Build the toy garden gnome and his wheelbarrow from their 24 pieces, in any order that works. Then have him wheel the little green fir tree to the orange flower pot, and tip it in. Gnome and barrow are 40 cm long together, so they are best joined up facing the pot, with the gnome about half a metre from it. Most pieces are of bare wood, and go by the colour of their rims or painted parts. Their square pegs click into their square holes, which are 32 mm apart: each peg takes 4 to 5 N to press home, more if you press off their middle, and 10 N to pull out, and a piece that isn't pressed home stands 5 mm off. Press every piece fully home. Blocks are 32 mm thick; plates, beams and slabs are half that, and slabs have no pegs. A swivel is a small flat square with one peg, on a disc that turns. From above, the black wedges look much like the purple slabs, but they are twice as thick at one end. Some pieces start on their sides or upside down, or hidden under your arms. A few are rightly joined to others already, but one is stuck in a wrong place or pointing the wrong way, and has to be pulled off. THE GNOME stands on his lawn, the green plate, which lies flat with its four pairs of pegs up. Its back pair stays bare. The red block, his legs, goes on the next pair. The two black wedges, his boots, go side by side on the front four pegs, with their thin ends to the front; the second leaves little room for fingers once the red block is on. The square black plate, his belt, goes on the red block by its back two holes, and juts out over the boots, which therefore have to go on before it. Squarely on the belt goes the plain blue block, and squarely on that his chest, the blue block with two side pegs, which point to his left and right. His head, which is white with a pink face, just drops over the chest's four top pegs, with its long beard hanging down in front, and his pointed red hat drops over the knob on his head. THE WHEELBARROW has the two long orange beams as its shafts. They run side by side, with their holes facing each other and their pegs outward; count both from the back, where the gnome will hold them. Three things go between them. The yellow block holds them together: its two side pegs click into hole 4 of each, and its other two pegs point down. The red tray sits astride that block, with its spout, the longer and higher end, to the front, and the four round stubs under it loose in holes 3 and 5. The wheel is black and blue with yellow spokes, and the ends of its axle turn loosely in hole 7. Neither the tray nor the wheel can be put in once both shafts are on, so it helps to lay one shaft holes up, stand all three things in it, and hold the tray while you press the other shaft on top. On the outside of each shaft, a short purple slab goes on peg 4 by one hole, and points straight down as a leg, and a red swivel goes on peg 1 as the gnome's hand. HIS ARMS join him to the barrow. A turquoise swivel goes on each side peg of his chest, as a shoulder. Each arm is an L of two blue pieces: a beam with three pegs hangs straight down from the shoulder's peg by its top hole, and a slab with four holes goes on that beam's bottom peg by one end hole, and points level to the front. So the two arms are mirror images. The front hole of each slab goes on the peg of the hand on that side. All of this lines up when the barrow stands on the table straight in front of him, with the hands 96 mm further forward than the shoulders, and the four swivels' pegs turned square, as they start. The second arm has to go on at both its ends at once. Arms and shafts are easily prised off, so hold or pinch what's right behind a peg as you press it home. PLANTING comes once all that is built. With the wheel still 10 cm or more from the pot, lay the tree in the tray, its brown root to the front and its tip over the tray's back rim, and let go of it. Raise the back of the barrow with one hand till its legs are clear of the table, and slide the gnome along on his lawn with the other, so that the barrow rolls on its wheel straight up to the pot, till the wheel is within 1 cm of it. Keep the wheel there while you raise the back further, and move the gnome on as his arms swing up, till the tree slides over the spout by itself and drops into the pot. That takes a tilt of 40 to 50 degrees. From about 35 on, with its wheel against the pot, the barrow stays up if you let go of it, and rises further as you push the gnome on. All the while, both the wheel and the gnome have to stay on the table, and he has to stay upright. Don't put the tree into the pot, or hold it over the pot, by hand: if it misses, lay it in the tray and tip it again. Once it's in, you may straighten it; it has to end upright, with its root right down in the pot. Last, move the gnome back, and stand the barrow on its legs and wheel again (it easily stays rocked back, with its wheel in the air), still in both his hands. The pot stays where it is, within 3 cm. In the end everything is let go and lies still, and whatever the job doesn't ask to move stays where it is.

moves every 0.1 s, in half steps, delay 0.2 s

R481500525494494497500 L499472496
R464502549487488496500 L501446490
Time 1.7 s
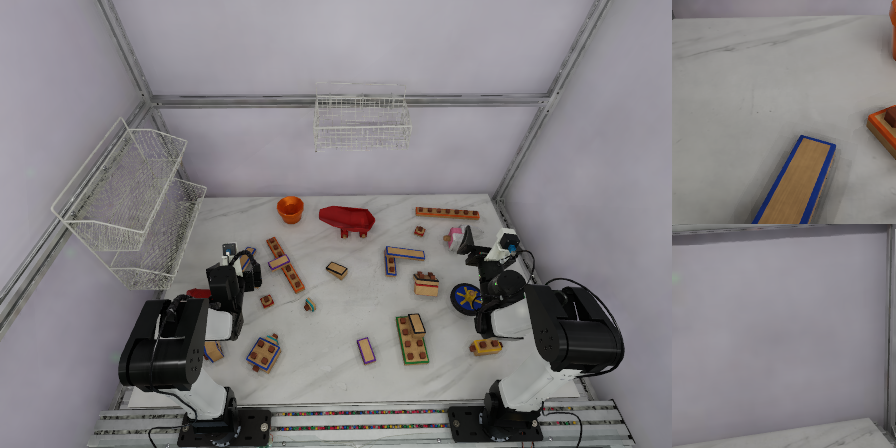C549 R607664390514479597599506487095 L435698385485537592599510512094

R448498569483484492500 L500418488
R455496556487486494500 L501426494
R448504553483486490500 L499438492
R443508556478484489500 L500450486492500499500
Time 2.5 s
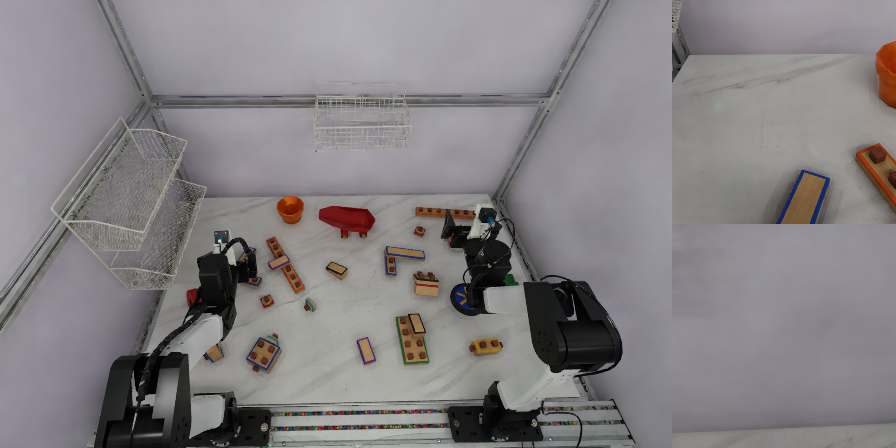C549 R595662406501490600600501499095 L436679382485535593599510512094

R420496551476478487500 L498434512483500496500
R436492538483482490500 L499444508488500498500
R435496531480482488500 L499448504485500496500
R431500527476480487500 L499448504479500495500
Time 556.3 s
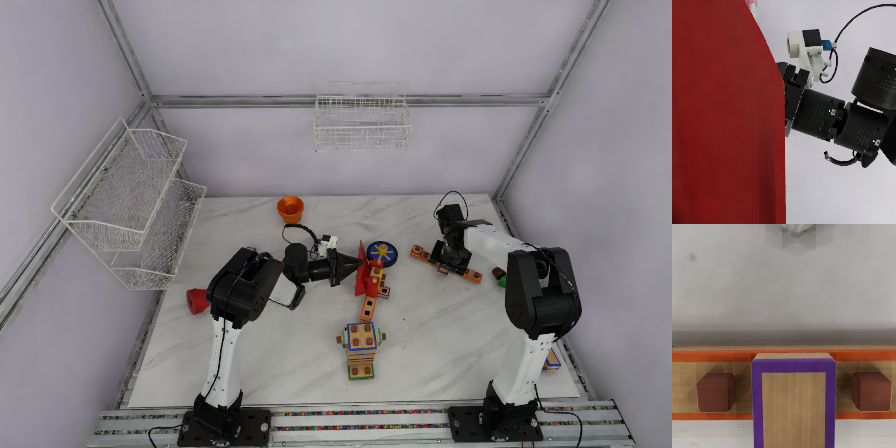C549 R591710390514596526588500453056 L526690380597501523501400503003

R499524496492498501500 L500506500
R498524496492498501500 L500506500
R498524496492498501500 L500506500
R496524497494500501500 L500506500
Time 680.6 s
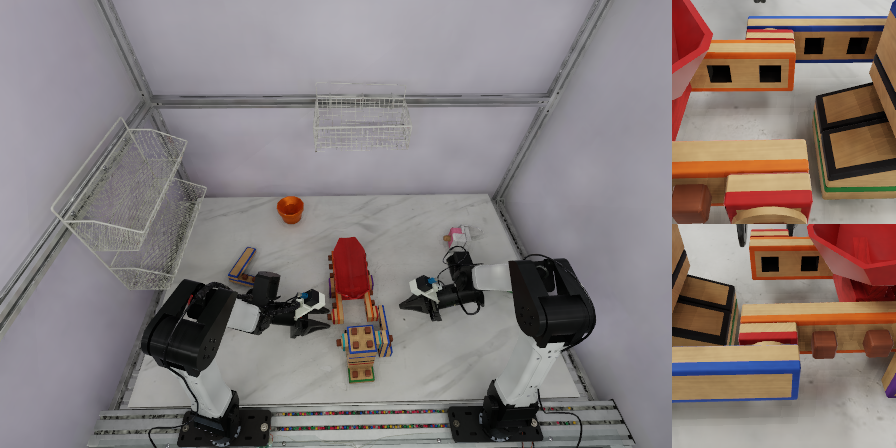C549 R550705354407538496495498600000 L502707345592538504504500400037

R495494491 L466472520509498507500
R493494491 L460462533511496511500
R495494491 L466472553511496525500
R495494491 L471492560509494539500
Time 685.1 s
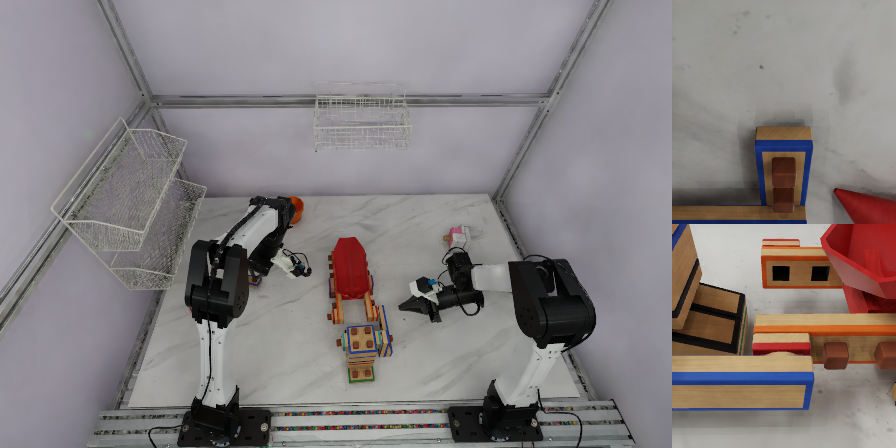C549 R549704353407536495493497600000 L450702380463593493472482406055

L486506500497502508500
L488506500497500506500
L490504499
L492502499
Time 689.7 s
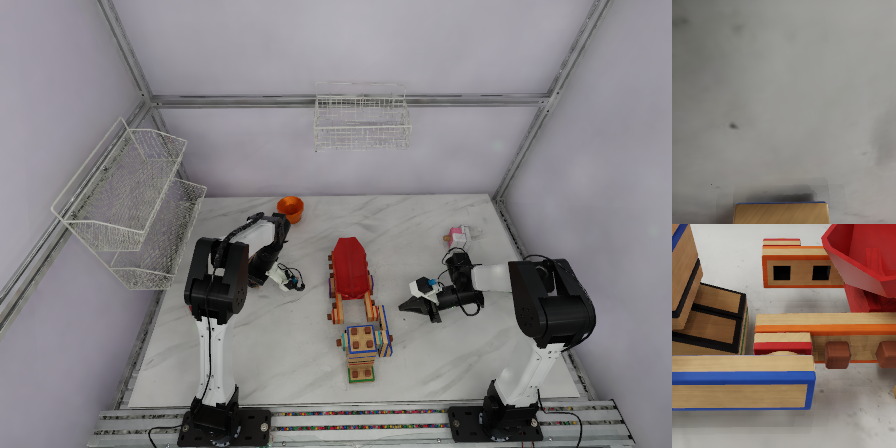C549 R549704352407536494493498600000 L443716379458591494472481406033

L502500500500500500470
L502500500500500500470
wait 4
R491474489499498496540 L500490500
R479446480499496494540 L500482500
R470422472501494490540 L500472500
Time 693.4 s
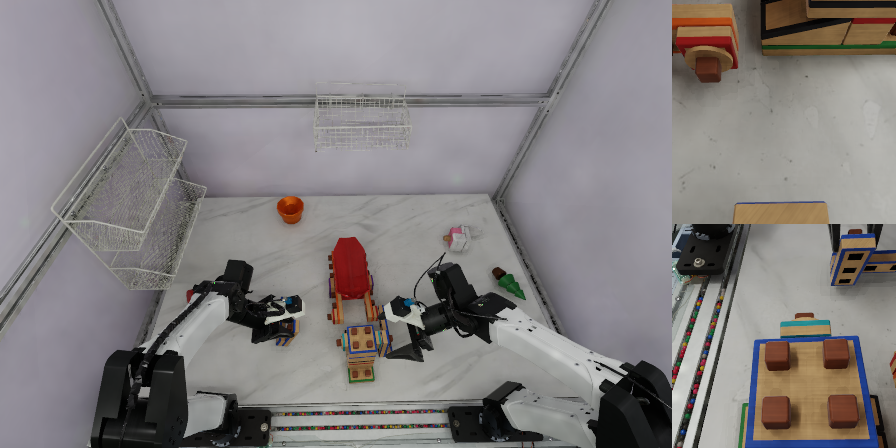C549 R532682324414550489491506599088 L480698333571571501503498400030

R496486519516504502500 L540452485514502454490
R496486517514504502500 L537456489513504458490
R496488513512502502500 L535462487511504462490
R497492508508500503500 L531462490512506466490
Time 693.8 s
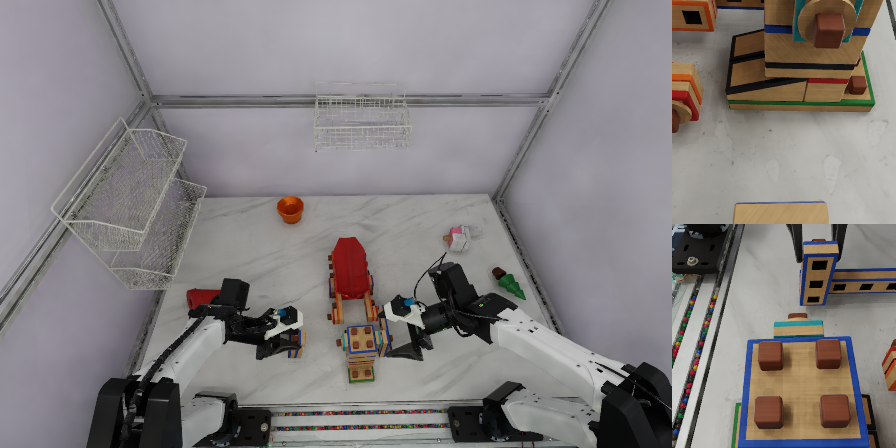C549 R532681326414550492493503600088 L485697326583555503506497400030

R497494504 L529462492512506470490
R497494504 L526462497513506474490
R498496502 L528464496513506476490
R498496502 L528464496513506478490
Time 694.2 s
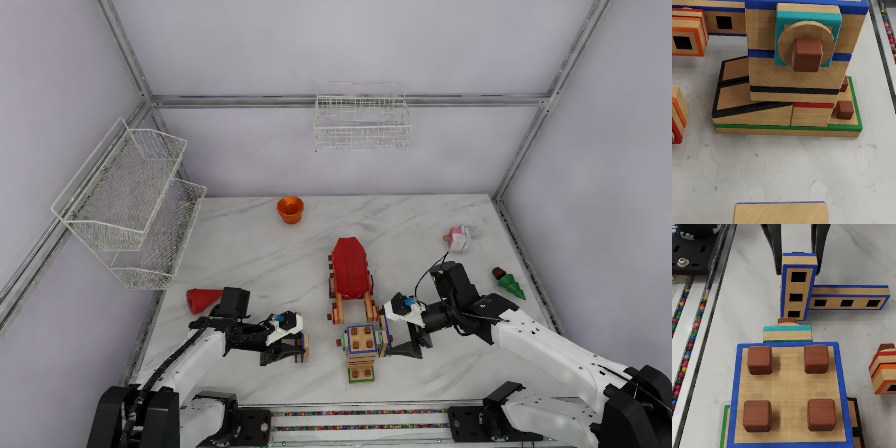C549 R532681327413550494493500600088 L488697324588547503506496400030

R498496502 L530464496512506480490
R498496502 L522464501512504482490
R498496502 L517464504512504482490
R498496502 L513466504512504484490
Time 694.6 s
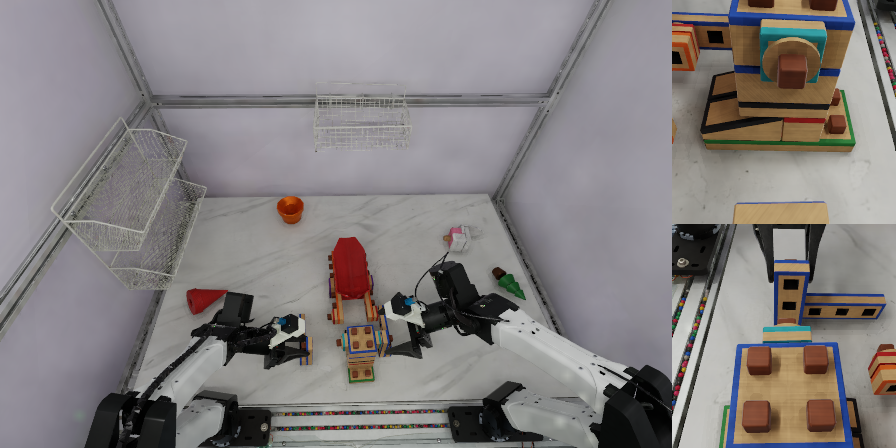C549 R532681327413550494493500600088 L491696323590544503505496400030

R498496502 L512468502510506487490
L512468500510506487490
L510468501512506486490
L510468501512506486490
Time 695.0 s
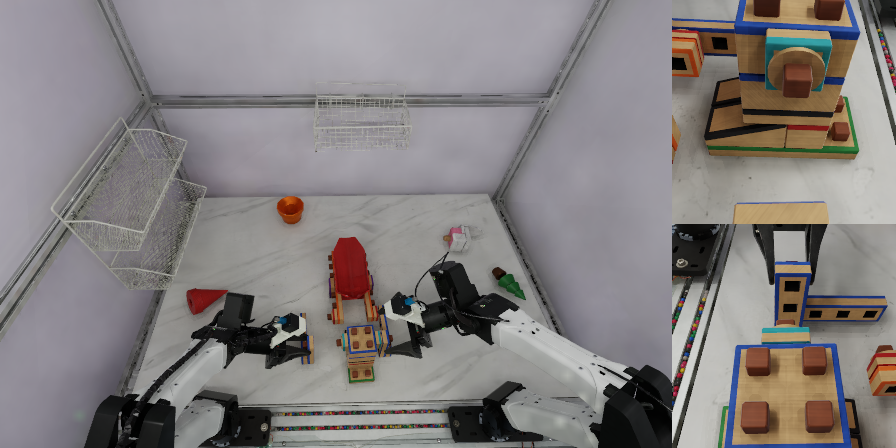C549 R532680327413549494493499600088 L491696323590543504507496400030

L510468501512508486490
L510470499512508486490
L510470499510508487490
L510470499510506487490
L510470501510506487490
L510470501511506489490
L510470501513508488490
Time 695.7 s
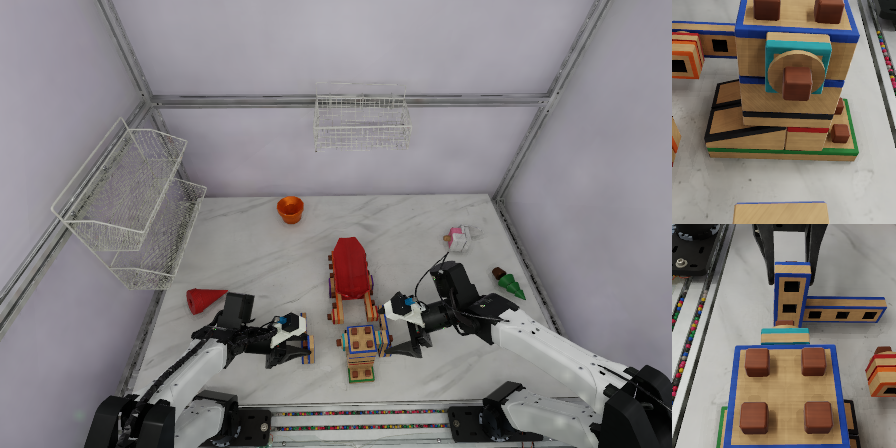C549 R532680327413549494493499600088 L491696323590543504507496400031

L510470499513508488490
L510470501511506489490
L510470501511506489490
L510470501511506489490
L510470499513508488490
L510470499513508488490
L508474501511506489490
L508476501511506489490
L508476501511506491490
L508478501509506491490
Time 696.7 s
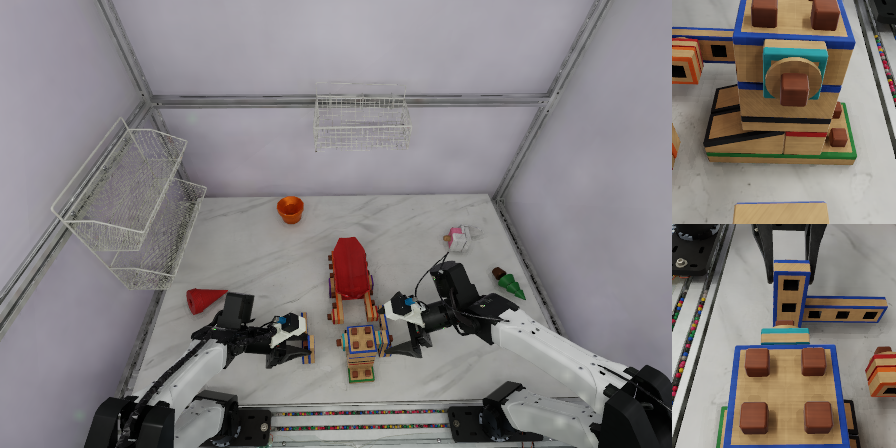C549 R532680327413549494493499600088 L492695323591541504506497400031

L506478501509504491490
L506478501509504491490
R485516496 L506478501509506491490
R473530493 L506480499509506491490
R469538492 L506480499507506491490
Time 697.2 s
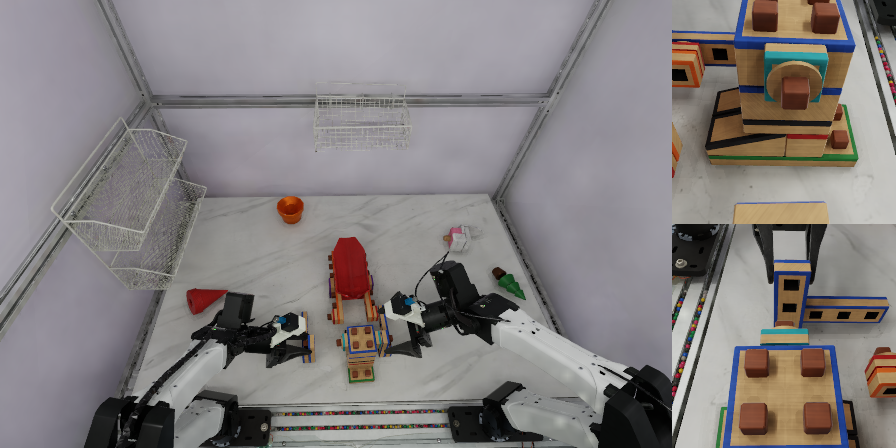C549 R532680327413549495493498600088 L492695323591541504506498400031

R475550497493504495500 L506480499507504491490
R480548503493506495500 L506480501507504493490
R484544504495506495500 L506480499507504493490
R488540502495506495500 L506480501509504493490
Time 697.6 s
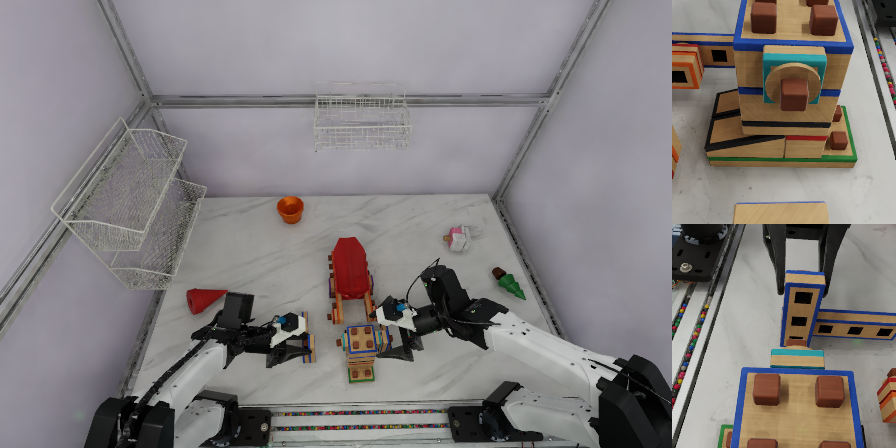C549 R527682325412548492489496599088 L492695323591541504506498400031

R494534503495506495500 L506480501509504493490
R496534501493506495500 L506482501507504493490
R496536499493506495500 L506482501507504493490
R496540497493506495500 L506482501507504493490
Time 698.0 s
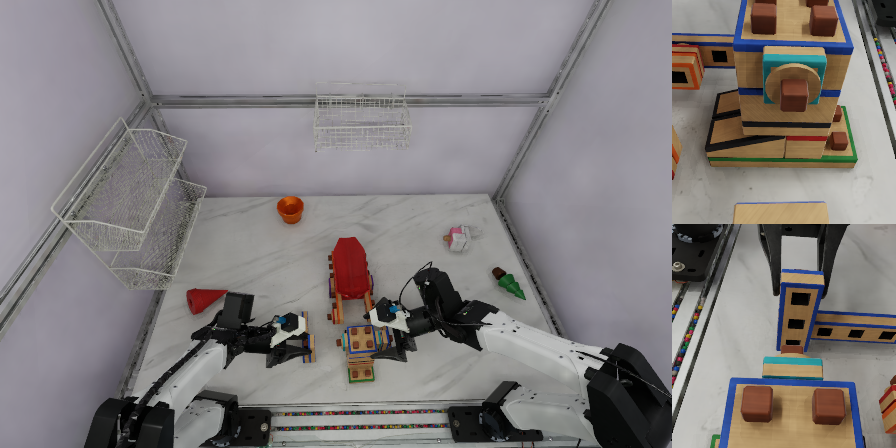C549 R524685326412548493489496599088 L492694323591541504506498400031

R494540497493506495500 L506482501507504493490
R498536498493506495500 L506482501507504493490
R500530498493506495500 L506482499507504493490
R504526499493506495500 L504484499505504493490
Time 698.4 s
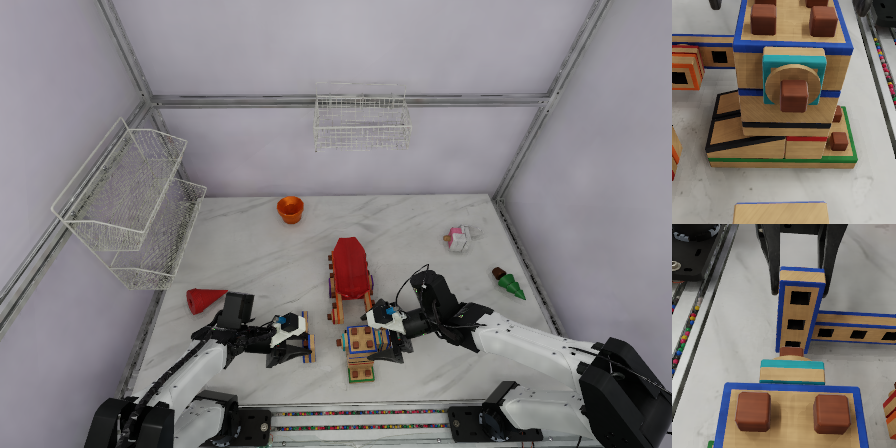C549 R522687326412547493490496599088 L492694323591540504505498400031

R506526497493506495500 L502490500503502496490
R507528495493504493500 L502494502
R507528495493504493500 L500494502
R507528495493504493500 L500496502
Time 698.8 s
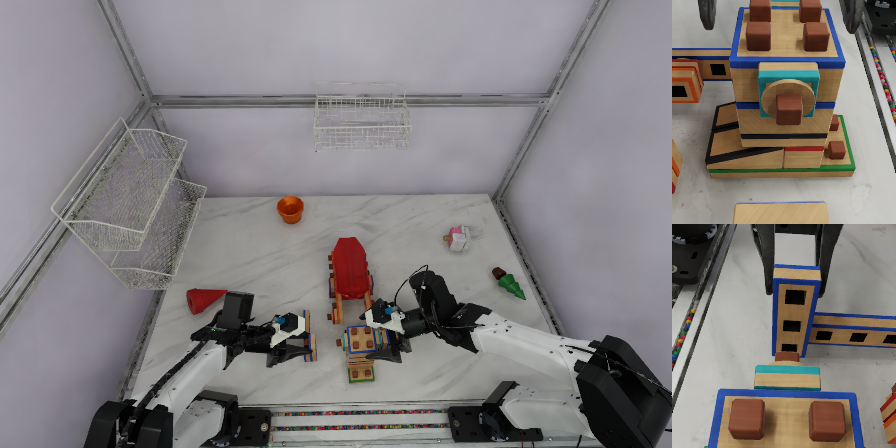C549 R522687326412547493490495599088 L492693323592538504504500400031

R507528495493504493500 L500496502
R507528495493504493500 L500496502
R507528495493504493500 L500496502
R507528495493504493500 L500496502
R507526495493504493500 L500496502
R504516498496504497500 L500496502
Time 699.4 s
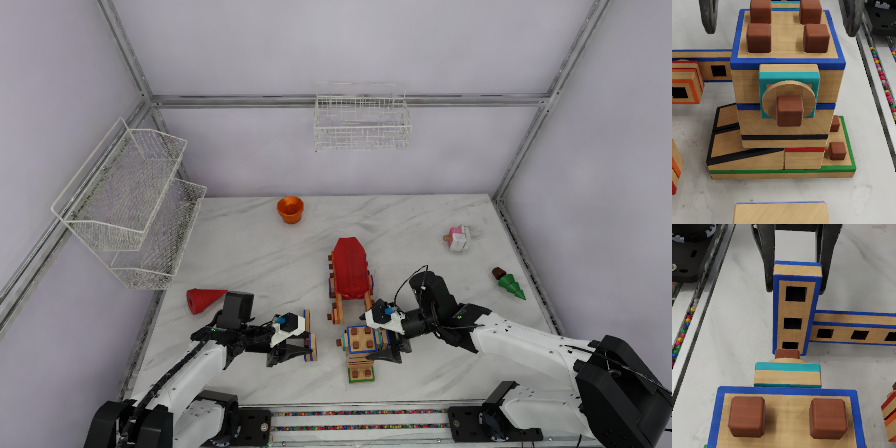C549 R522688326412548494491497600088 L492693323592538504504500400031

R502506500
hold
hold
R500500500500500500460
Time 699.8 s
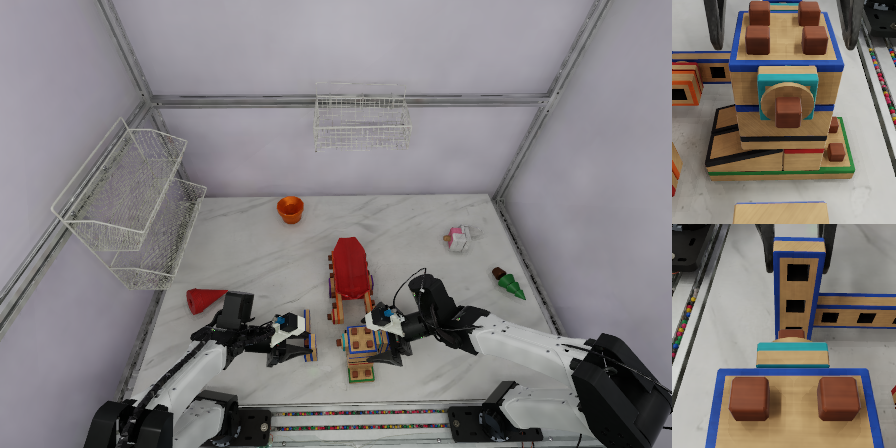C549 R523690325413549494492499600088 L492692323593538503504500400031

R500502500500500500460
R500502500500500500460
R500502500500500500460
R500502500500500500460
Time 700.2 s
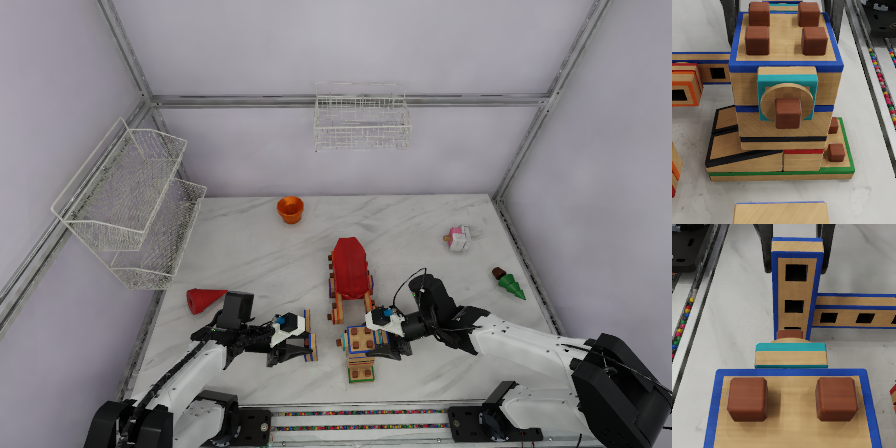C549 R523690326413549494492499600063 L493692323593538503504500400031

R500502500500500500460
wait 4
L514500498
L524500495
L528502494
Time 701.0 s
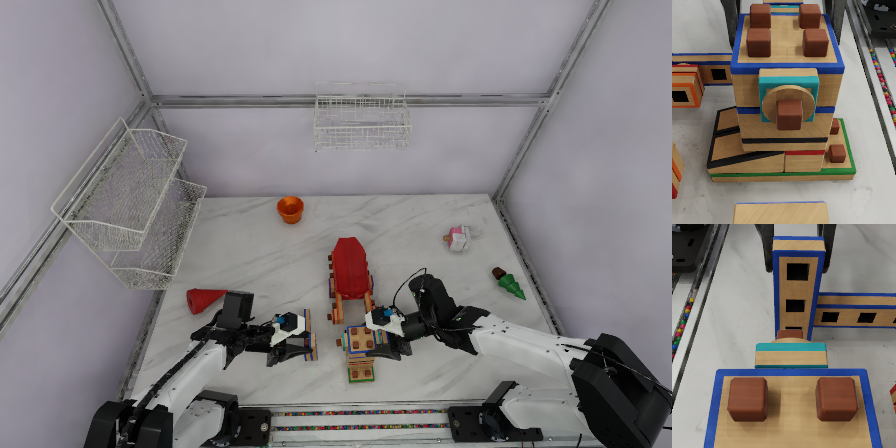C549 R523690326413549494492499600063 L493692323593537504504501400031

L522512499498494502490
L516518502497490504490
L515518504499490506490
L513516506499490506490
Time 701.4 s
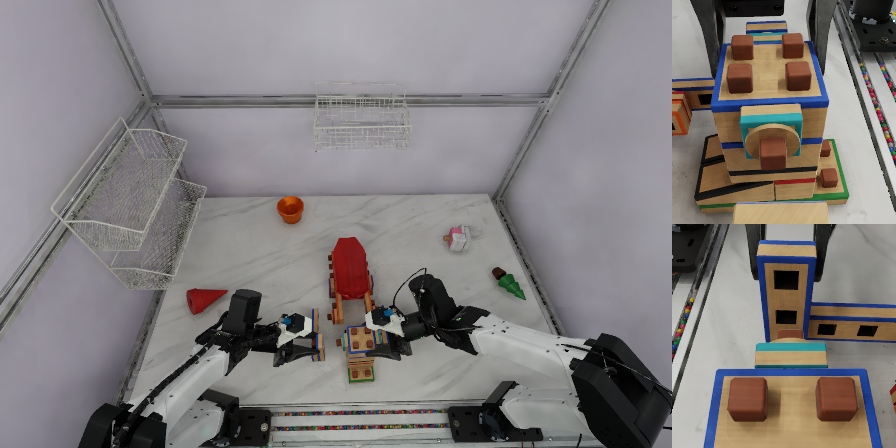C549 R523690326413549494492499600063 L497690322594535501500502400031

L513514506499490506490
L509516507499490504490
L503518506499490504490
L497520506499490506490
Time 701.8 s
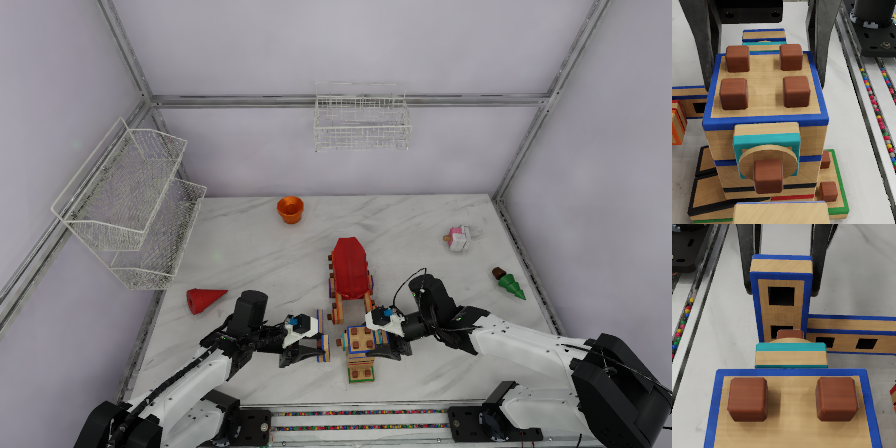C549 R523690326413549494492499600063 L501690321594535501500502400031

L497518506501492506490
L497518504501494506490
L497518504501494506490
L495518505501494506490
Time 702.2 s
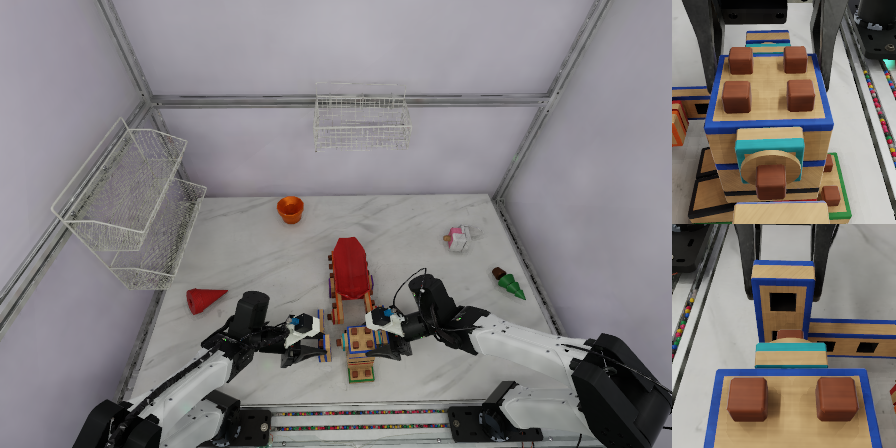C549 R523690326413549494492499600063 L501690322594535502502501400031

L494518503499494506490
L494518503499494504490
L494518503499494504490
L496518502499494506490
L496518502499494506490
L494518503499494506490
L494518503501494504490
L494518503501494504490
L494518503501494506490
L494518503499494506490
L494518503499494506490
L494518503499494506490
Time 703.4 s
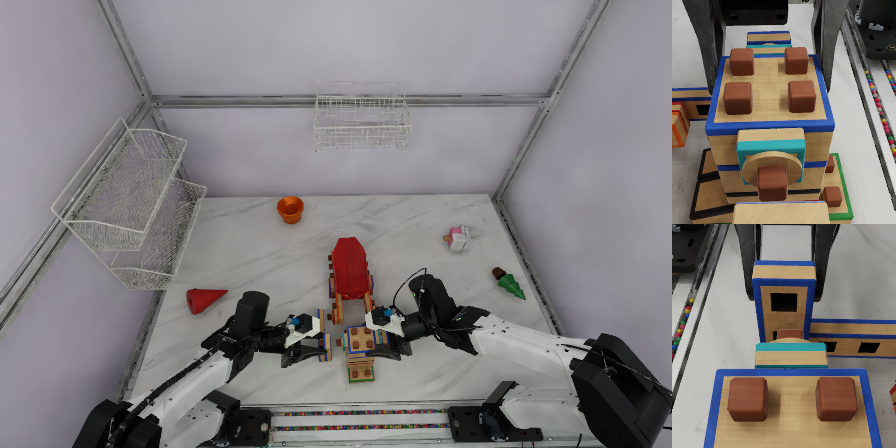C549 R523690326413549494492499600063 L501690322594535502502502400031

L494518503499494506490
L494518503499494506490
L496518501499494504490
L496514501
L498506500
hold
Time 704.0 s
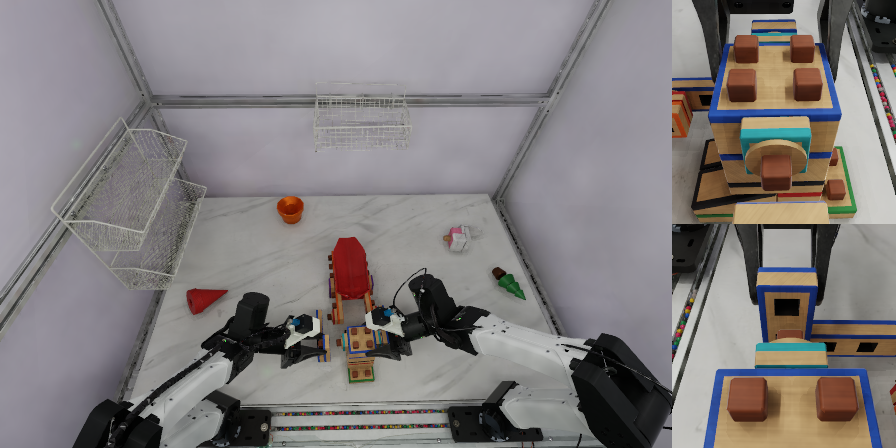C549 R523690326413549494492499600063 L501692322593537504504501400031

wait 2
L506500503
L513500504504500499490
L515502506
L515504506
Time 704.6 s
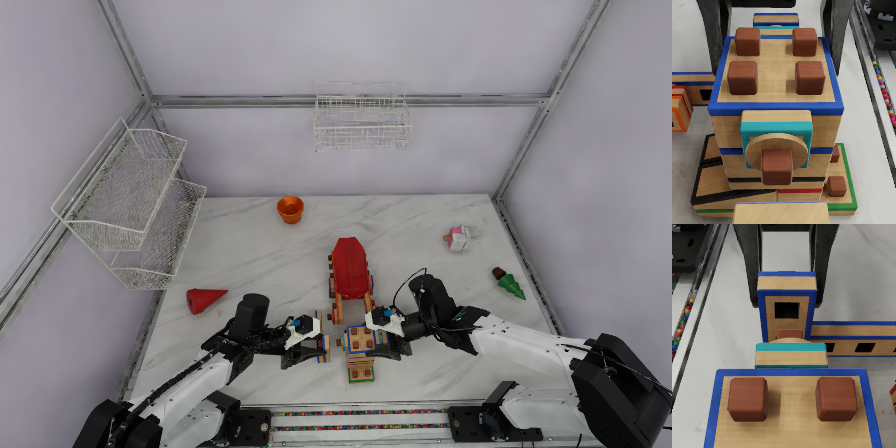C549 R523690326413549494492499600063 L501692322593537505504501400031

L513502506
L511502505
L505502505
L502504504
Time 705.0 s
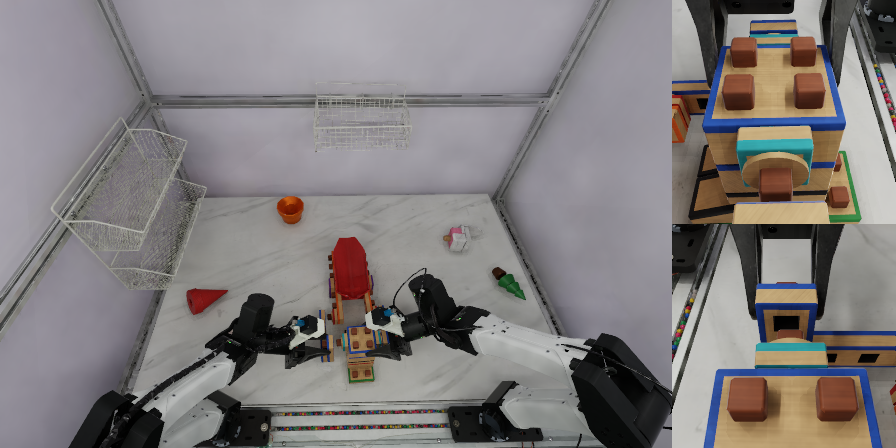C549 R523690326413549494492499600063 L503692322593537504504502400031

L500504502
L500504502
L500504500
L500504500
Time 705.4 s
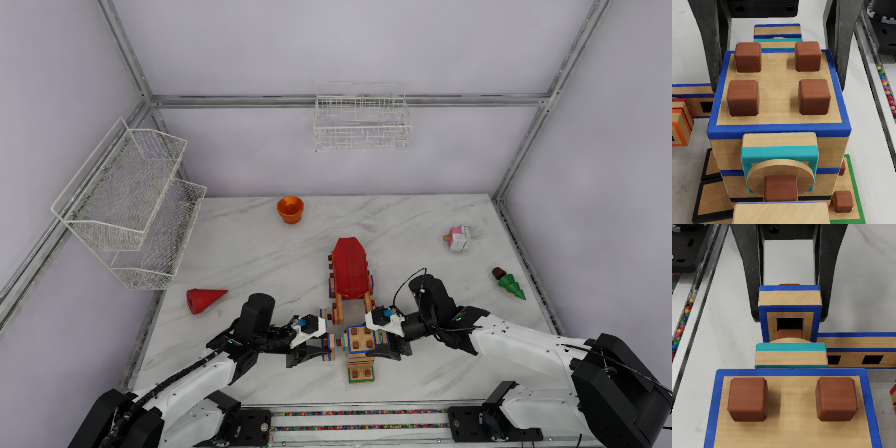C549 R523690326413549494492499600063 L503692323593537505504503400031

L500504500
L500504500
L500504500
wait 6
L504500499
L506502499
L506502501
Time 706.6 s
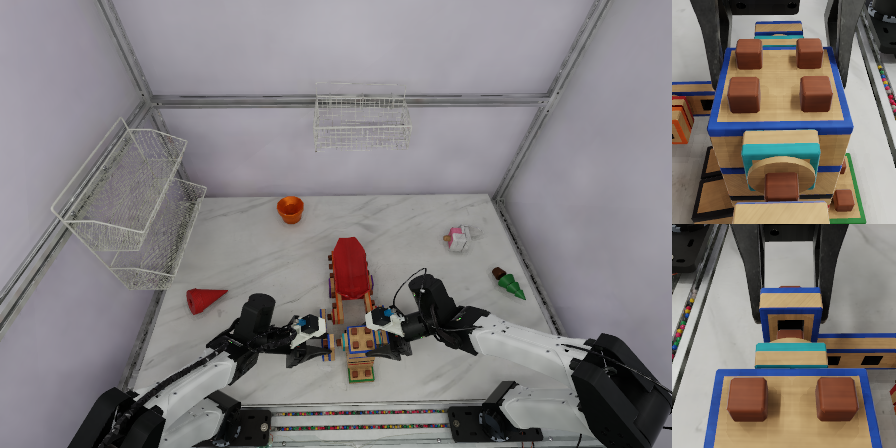C549 R523690326413549494492499600063 L504692323593537505505502400031

L504500503
L504498503
L504496501
L504496501
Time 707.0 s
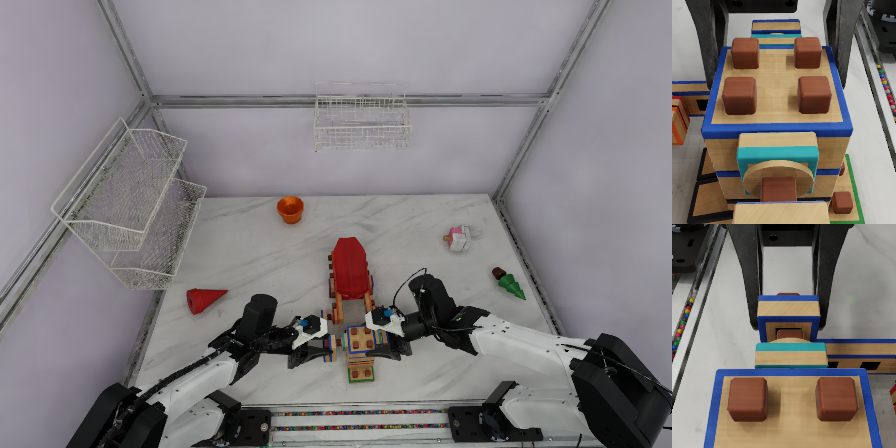C549 R523690326413549494492499600063 L504693323592538505504502400031

L504494501
L504492501
L504490501
L504490501
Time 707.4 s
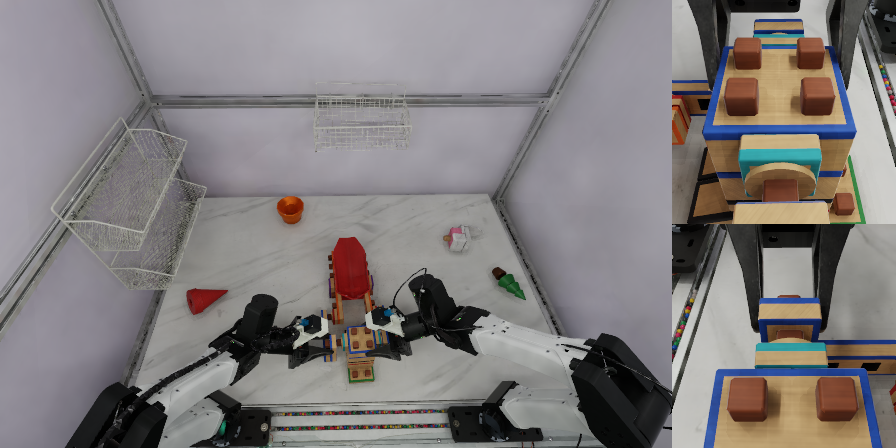C549 R523690326413549494492499600063 L505693323592538505505501400031

L504490501
L504490501
L504490501
L504490501
L504490501
L504490501
L504490501
L500488502
L499486504
L499486504
L499486504
L502484502
L506480499504504498490
L506480501504504498490
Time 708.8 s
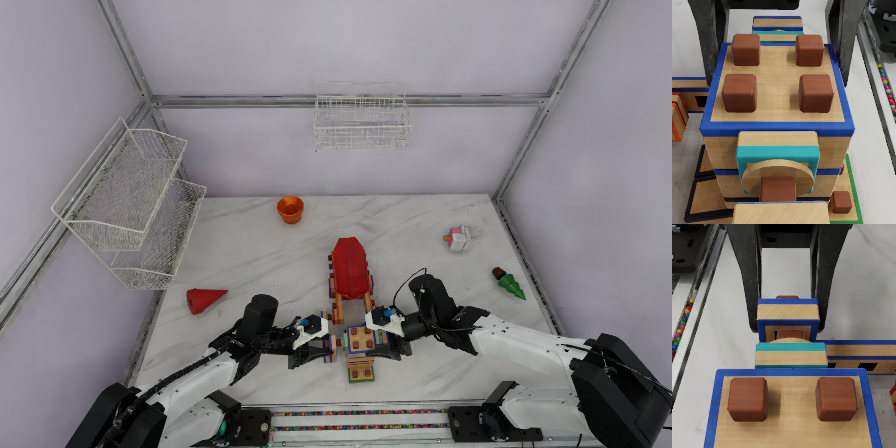C549 R523690326413549494492499600063 L504693322592539505505500400031

L504482503
L504484503
L504484503
L504484503
